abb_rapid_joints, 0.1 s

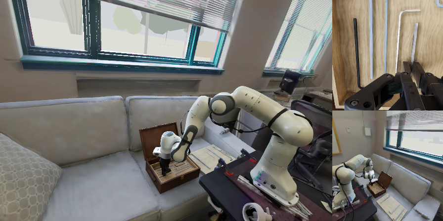R joints 27 75 4 -93 -20 163 -42, 458 309 75, -7 -4 -100, -100 4 7, 9. Camera -196 864 991, 73 -53 -43, -52 -84 16
MoveAbsJ [26.7,74.5,4.4,-92.7,-19.9,162.5,-41.6], vmax, fine, tool0;
g_MoveTo 9.2;

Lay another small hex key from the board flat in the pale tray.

MoveAbsJ [26.5,72.8,4.6,-94.2,-19.9,162.2,-41.8], vmax, fine, tool0;
g_MoveTo 9.0;
